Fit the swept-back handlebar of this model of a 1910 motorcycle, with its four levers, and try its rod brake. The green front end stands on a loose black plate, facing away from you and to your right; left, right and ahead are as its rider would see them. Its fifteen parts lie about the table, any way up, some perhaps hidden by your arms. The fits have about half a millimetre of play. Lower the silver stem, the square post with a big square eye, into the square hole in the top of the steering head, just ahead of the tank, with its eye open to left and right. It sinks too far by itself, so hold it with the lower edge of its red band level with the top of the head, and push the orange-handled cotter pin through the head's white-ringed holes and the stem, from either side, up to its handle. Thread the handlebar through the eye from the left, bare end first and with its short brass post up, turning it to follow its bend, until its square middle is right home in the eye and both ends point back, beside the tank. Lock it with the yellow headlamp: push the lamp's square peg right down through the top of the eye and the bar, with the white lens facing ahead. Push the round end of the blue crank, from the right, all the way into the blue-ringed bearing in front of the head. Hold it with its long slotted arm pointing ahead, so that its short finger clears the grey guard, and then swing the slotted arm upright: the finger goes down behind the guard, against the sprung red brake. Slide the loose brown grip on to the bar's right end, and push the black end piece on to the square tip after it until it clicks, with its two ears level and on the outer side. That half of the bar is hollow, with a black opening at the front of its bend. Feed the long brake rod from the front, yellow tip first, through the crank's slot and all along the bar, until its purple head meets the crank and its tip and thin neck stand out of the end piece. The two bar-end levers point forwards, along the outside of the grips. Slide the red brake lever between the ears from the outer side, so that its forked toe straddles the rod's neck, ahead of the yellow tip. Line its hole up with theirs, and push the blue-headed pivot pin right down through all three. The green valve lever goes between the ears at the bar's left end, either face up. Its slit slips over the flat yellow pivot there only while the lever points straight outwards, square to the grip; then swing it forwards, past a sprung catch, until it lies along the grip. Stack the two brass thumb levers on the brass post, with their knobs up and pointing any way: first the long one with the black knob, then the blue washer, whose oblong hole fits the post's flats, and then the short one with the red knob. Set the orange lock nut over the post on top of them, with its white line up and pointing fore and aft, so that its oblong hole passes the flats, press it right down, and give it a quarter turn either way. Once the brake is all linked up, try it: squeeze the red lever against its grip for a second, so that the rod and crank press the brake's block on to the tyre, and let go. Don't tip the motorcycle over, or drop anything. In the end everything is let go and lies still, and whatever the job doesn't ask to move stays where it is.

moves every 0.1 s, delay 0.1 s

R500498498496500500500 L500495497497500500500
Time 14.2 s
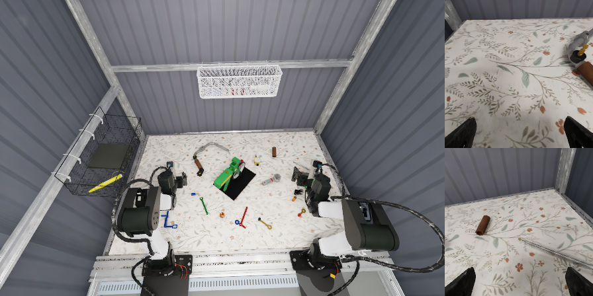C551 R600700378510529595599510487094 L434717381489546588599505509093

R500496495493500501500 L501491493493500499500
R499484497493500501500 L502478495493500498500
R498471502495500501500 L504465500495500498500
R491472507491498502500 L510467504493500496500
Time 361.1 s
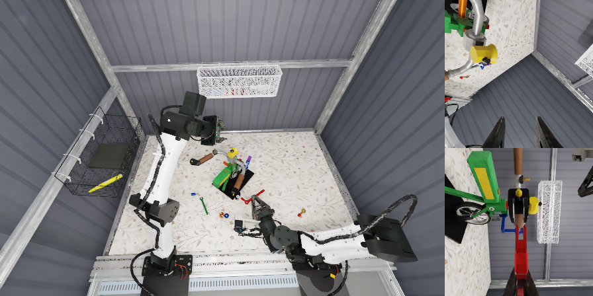C551 R527675328468497595501400498008 L503629372563565542510439579034

hold
R497500501500497499494
R495500502500494498494
R496500504500494498494
R497499504500494498494
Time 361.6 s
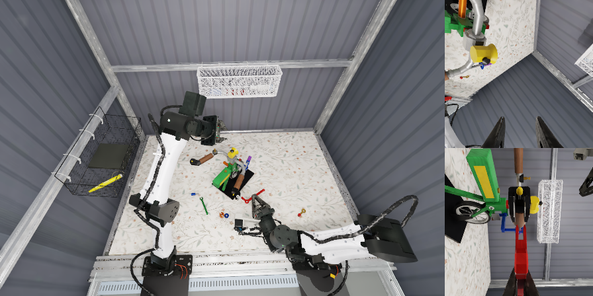C551 R527675329467498594500400497008 L503629372563565542510439579034

R496500502500495498494
R495501500500496498494
R494502499500496498494
R493502500500497498494
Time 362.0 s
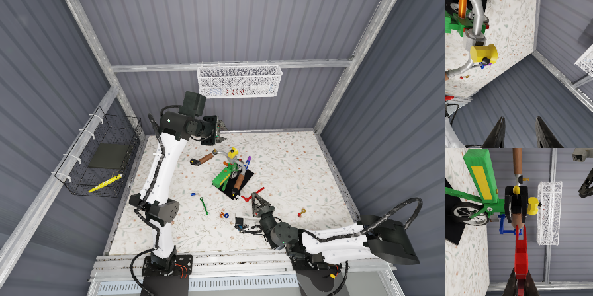C551 R527674330466497594500400497008 L503629372563565542510439579034

R493502500500497498494
R493502500500497498494
R494501500
R494501501
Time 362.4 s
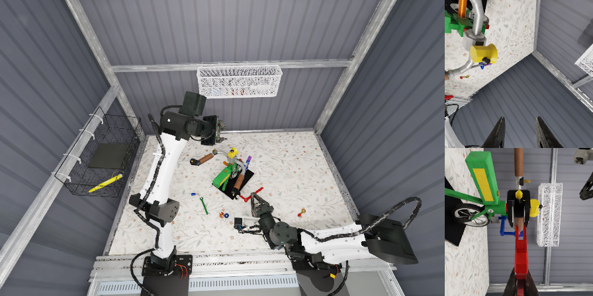C551 R526674330465498594500400497008 L503629372563565542510439579034

R494501500
R495501500
R496500499
R496500499
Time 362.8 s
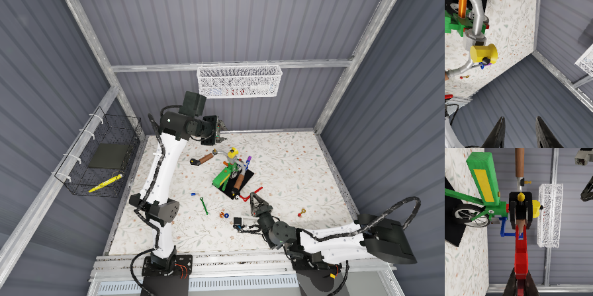C551 R526675331465498594499400498008 L503629372563565542510439579034

R497500499
R497500499
R498500499
hold
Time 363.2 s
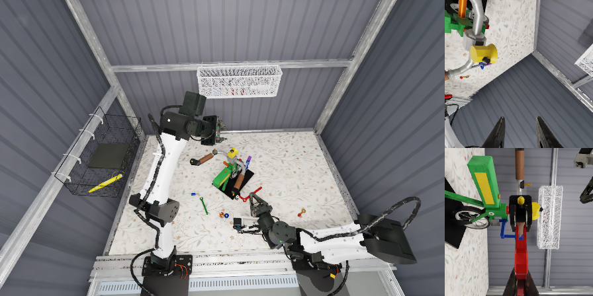C551 R525675330463498593499400497008 L503629372563565542510439579034

hold
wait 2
R498500499
R495499499501501499494
R494499499
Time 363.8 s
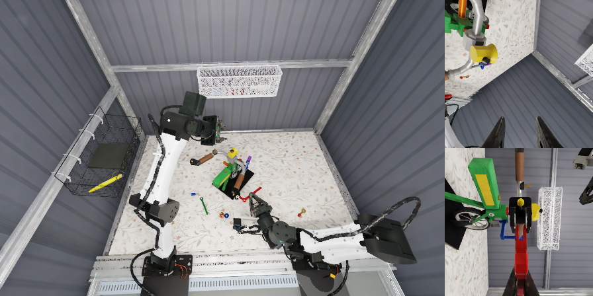C551 R524675330463498593498400497008 L503629372563565542510439579034

R495499501
R497499503500502500494
R498499502
hold
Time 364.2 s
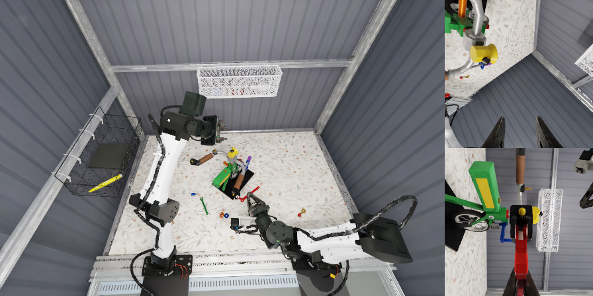C551 R522674331463498593498400497008 L503629372563565542510439579034

hold
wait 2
R499500501
R496500501500502500494
R496500502
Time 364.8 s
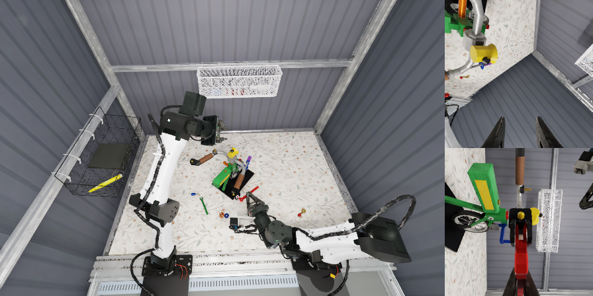C551 R521675331463498593497400497008 L503629372563565542510439579034

R497500503500503501494
R500500502
R501499502
R502499501
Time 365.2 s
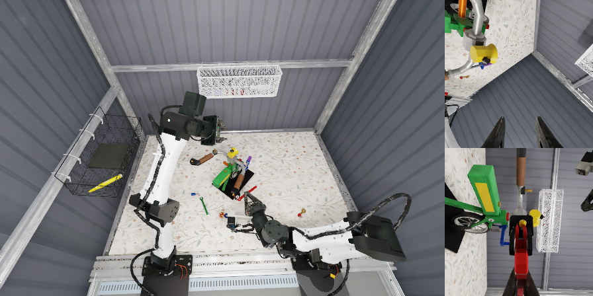C551 R520675332465498594497400497008 L503629372563565542510439579034

R502499501
R502499501
hold
hold
hold
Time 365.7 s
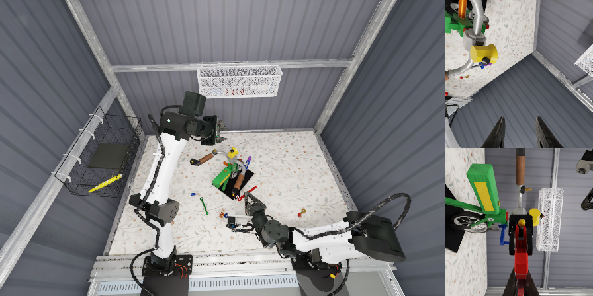C551 R520675332465498594497400497008 L503629372563565542510439579034

hold
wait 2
R498500502
R496500503501500499494
R494500504
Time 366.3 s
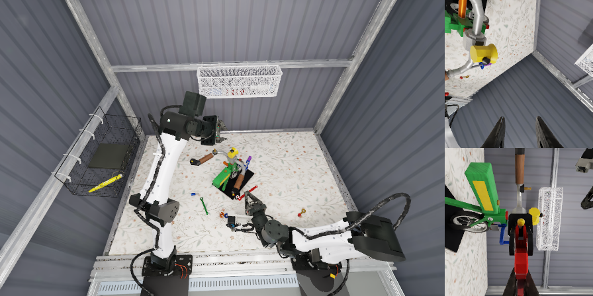C551 R520675332466498594498400497008 L503629372563565542510439579034

R493499503
R495499502
R498500502
hold
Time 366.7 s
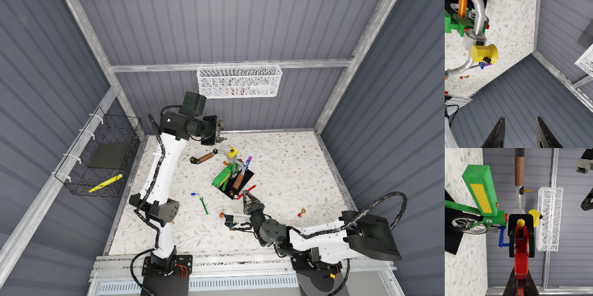C551 R519674333466497594498400496008 L503629372563565542510439579034

hold
hold
hold
hold
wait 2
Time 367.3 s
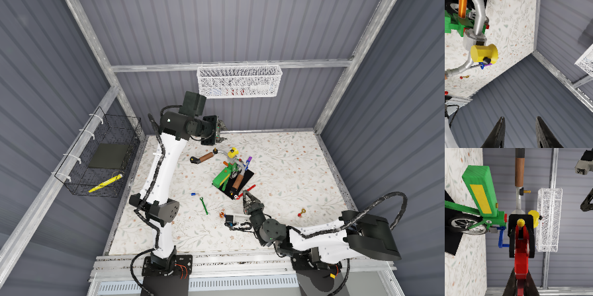C551 R519674333466497594498400496008 L503629372563565542510439579034

hold
hold
R498501498499503500494
R496501497499504502494
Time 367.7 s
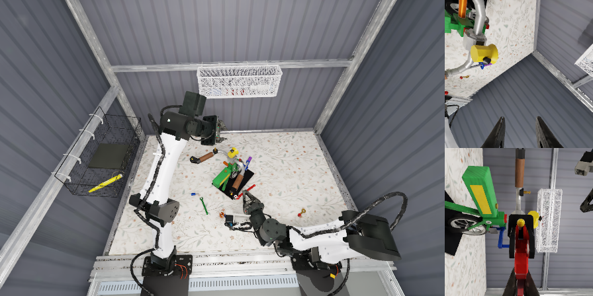C551 R518674333466497594498400496008 L503629372563565542510439579034

R496501496499504502494
R497501497499503502494
R498501499499502502494
R498501499
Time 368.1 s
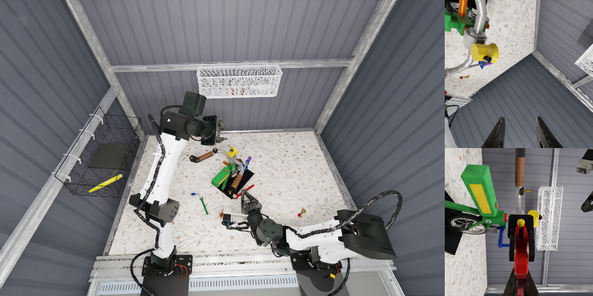C551 R517674334469497595498400496008 L503629372563565542510439579034

R499501498
R500501498
R501501498
R501501498
R501501498
R501501498
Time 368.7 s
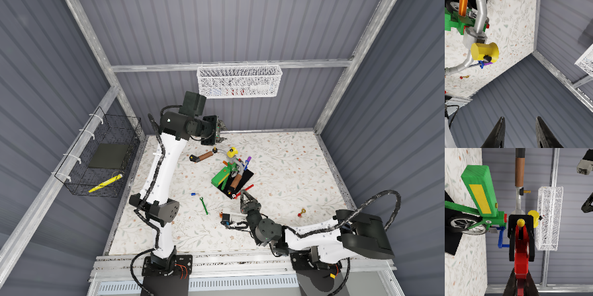C551 R517674334469497595498400496008 L503629372563565542510439579034

R501501498
R500501498
hold
hold
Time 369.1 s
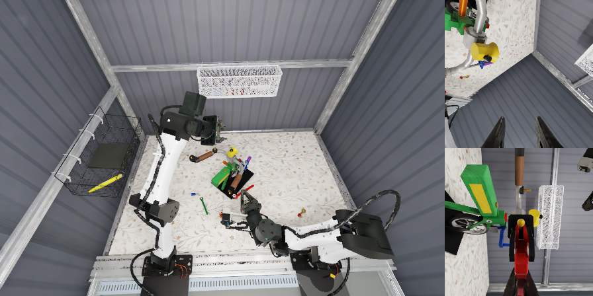C551 R517674334470497595500400497008 L503629372563565542510439579034

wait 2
R500500499500498499494
R500500498500497499494
R502500498500496499494
R504500497500496499494
R504500497500496499494
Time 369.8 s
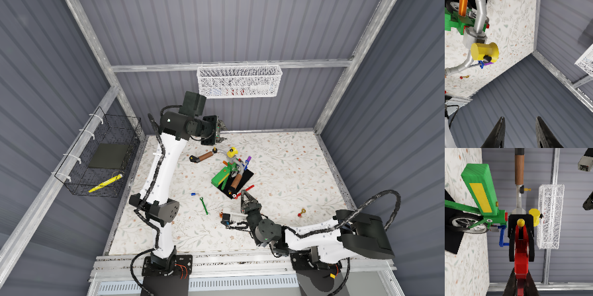C551 R518674333470498595499400497008 L503629372563565542510439579034

R503501497500496499494
R501501498501496499494
R500501498501496500494
R500501498501496500494
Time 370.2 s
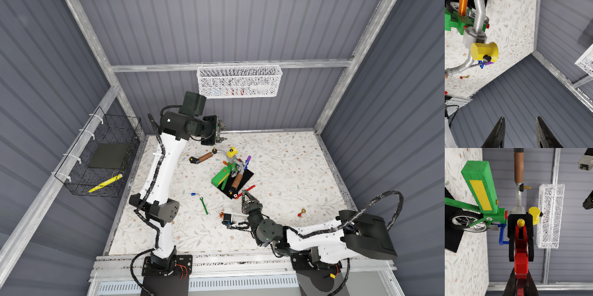C551 R518674333470498595498400497008 L503629372563565542510439579034

R500500498501496500494
R500499498501497500494
hold
hold
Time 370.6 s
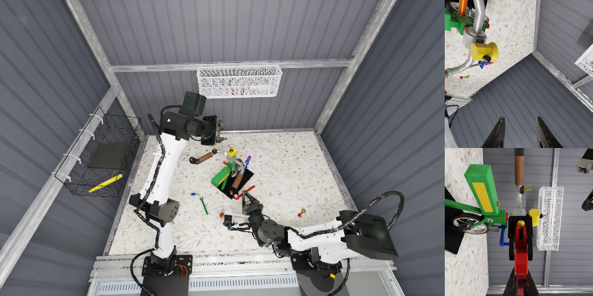C551 R518675333467497594499400497008 L503629372563565542510439579034

hold
hold
hold
R499500503499498500494
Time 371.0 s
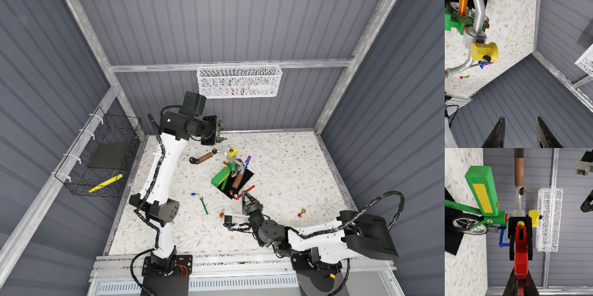C551 R518675332467497594498400496008 L503629372563565542510439579034

R497500505499496499494
R496501506499496499494
R495502504
R496503503
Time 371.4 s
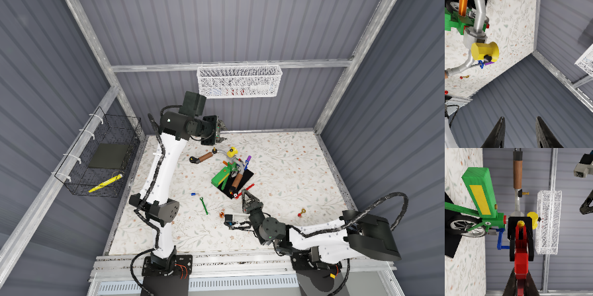C551 R517674334463497593498400496008 L503629372563565542510439579034

R498503502
R499502502
R499502501
R499502501
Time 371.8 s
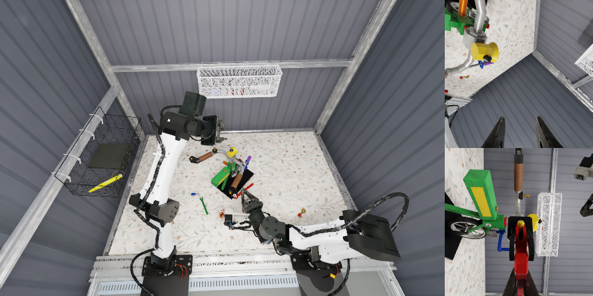C551 R517674334462498593498400496008 L503629372563565542510439579034

R499502501
R499502501
hold
hold
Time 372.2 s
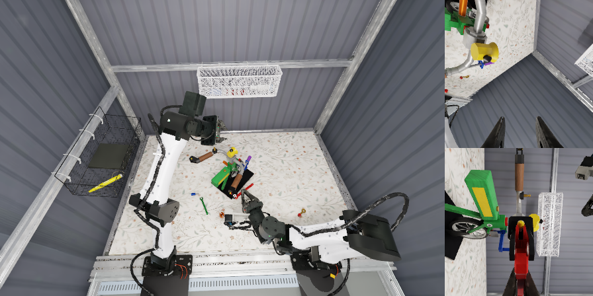C551 R517674334462498593498400497008 L503629372563565542510439579034

hold
R501500499500502499494
R504500497500503499494
R504500497
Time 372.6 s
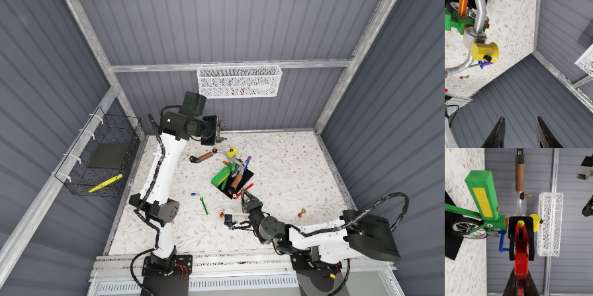C551 R517674334463498593498400497008 L503629372563565542510439579034

R504500495
R504500495
R503500495
R502499495
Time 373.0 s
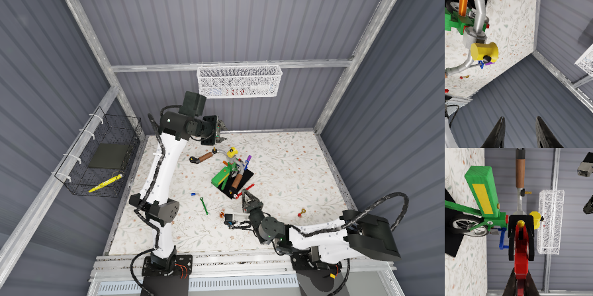C551 R518675334465499594498400498008 L503629372563565542510439579034

R502499496
R501499496
R501499496
R501499496
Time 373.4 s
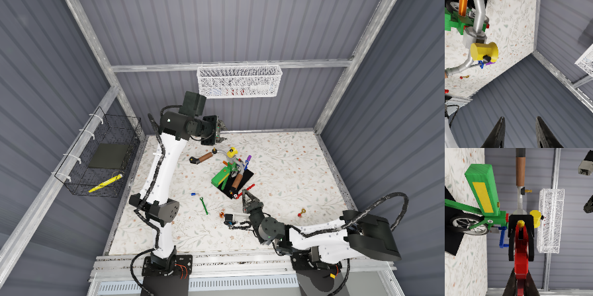C551 R518675334466499594497400498008 L503629372563565542510439579034

R501499497
hold
hold
hold
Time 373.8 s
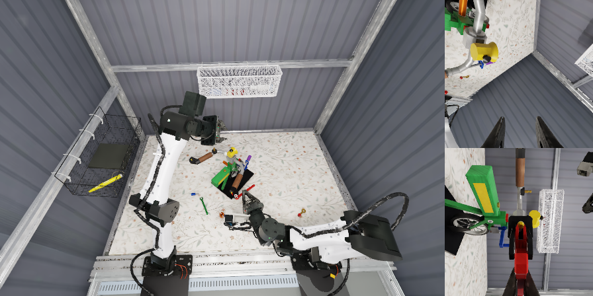C551 R518674333465499594497400498008 L503629372563565542510439579034

R500500502
R498500505
R497500506
R495500506500500499494
R495500505
R495500505
R495500505
R495500505
R495500505
R495500505
R495500503
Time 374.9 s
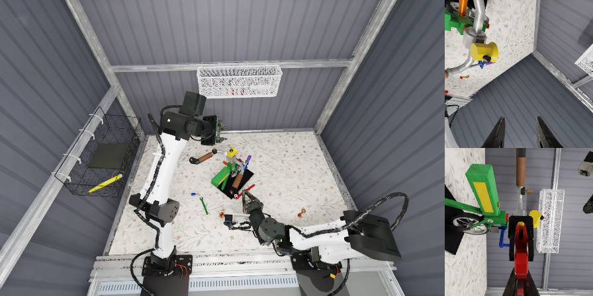C551 R518674334466499594496400497008 L503629372563565542510439579034

R497500502
hold
hold
hold
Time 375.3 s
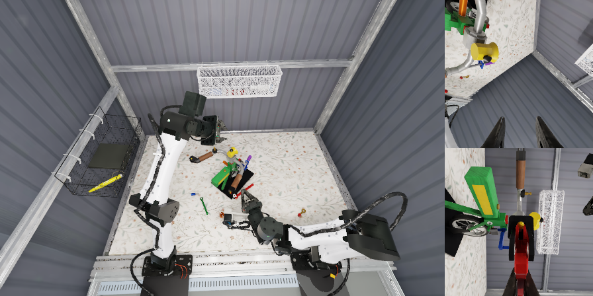C551 R517674334465499594497400497008 L503629372563565542510439579034

hold
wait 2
R499500499500502501494
R498500498500503501494
R497500498500504501494
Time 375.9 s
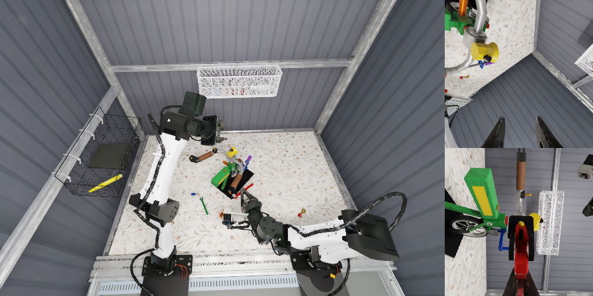C551 R516674334465499594497400497008 L503629372563565542510439579034

R497501497500503501494
R498501497
R500501497
R500501497
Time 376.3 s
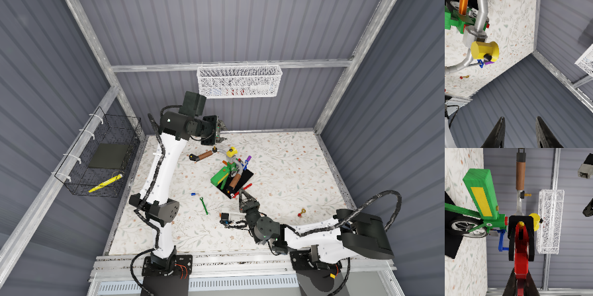C551 R515674335467498594498400497008 L503629372563565542510439579034

R501501497
R501501497
R501501497
R501501497
R501501498
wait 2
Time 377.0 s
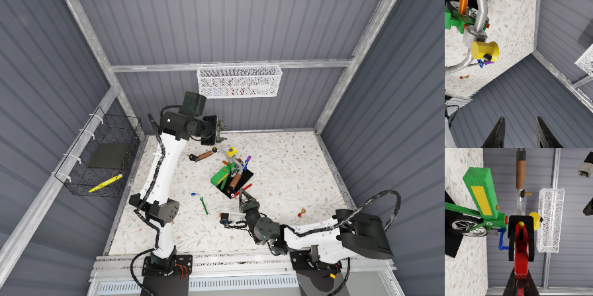C551 R515674334468498595498400497008 L503629372563565542510439579034

hold
hold
R502500499500501500494
R504500498501502501494
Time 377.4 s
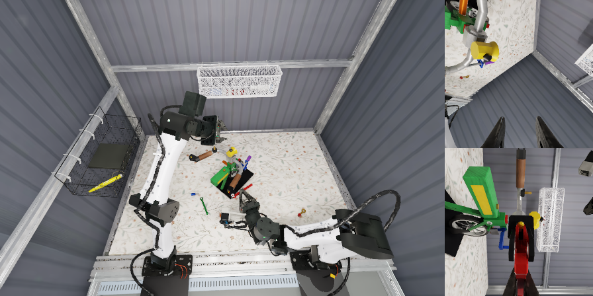C551 R516674334469498595498400497008 L503629372563565542510439579034

R504500496
R503500495
R503500496
R502501497
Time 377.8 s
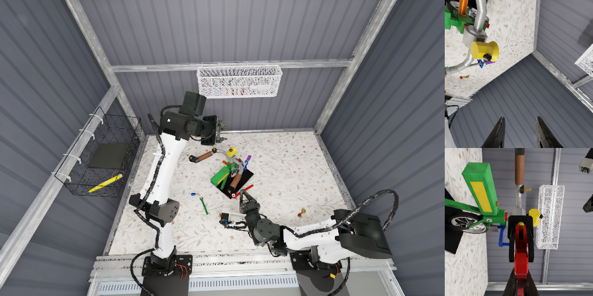C551 R516674334471498596497400497008 L503629372563565542510439579034

R502501498
R501501498
R501501498
R501501498
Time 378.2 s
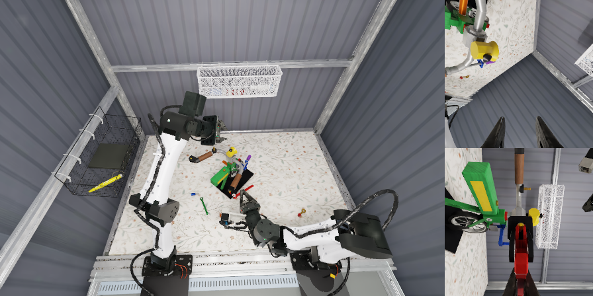C551 R517674333471497596498400497008 L503629372563565542510439579034

hold
hold
hold
hold
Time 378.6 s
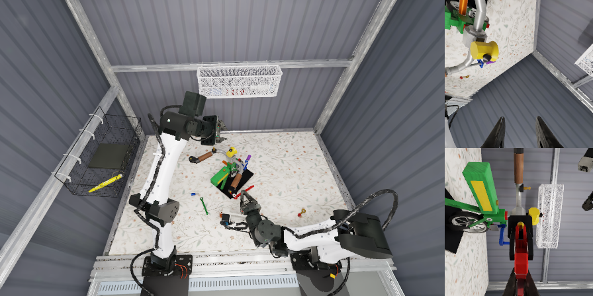C551 R517675333471497596499400496008 L503629372563565542510439579034

hold
R499500503499498500494
R498500505499496499494
R498500505499496499494
R497499505499497499494
R498499506
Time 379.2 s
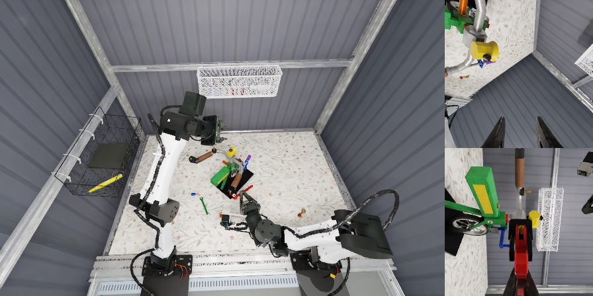C551 R516675333468498595498400497008 L503629372563565542510439579034

R499499506
R499499505
R499498505
R500498504
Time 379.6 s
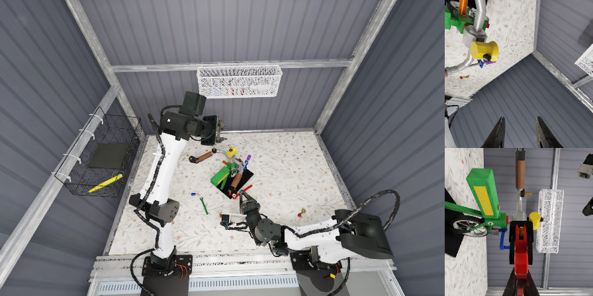C551 R516675333467498594498400497008 L503629372563565542510439579034

R500498504
R500498504
R500498503
R500499502
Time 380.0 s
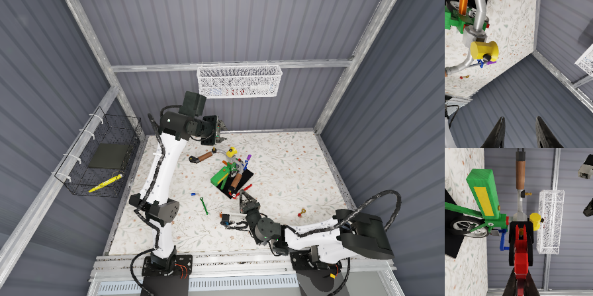C551 R515675334466498594498400497008 L503629372563565542510439579034

hold
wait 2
R503499499501502500494
R506499497
R506499496501502500494
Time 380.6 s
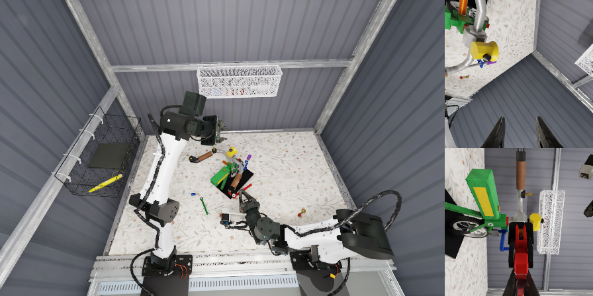C551 R515675334467499594497400498008 L503629372563565542510439579034

R508499495501503500494
R509499493501504500494
R509500492501503500494
R508501491
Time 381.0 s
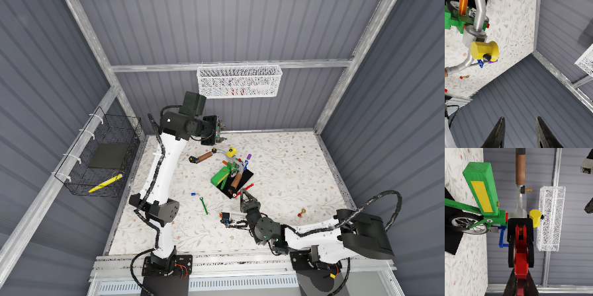C551 R517674334470498596497400497008 L503629372563565542510439579034

R506501492
R505501493
R504501494
R503501494
